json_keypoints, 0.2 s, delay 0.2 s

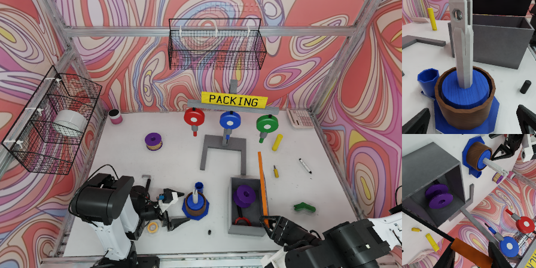R 82 -129 224, 64 48 -60, 9 73 68, 36. L 194 123 55, 23 -95 -23, -97 -24 2, 95. Camera -114 67 872, 63 -1 -78, -2 -100 0
{"right": {"points": [5.8, -186.6, 295.5, 79.9, -149.2, 204.3, 85.0, -108.1, 242.7]}, "left": {"points": [166.9, 236.5, 82.2, 138.1, 109.3, 56.0, 250.0, 136.6, 53.3]}}

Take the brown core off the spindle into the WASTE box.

{"right": {"points": [5.7, -186.5, 295.4, 80.1, -148.7, 204.8, 84.9, -108.6, 242.3]}, "left": {"points": [186.8, 215.5, 82.9, 167.7, 86.4, 55.5, 278.6, 121.2, 61.1]}}
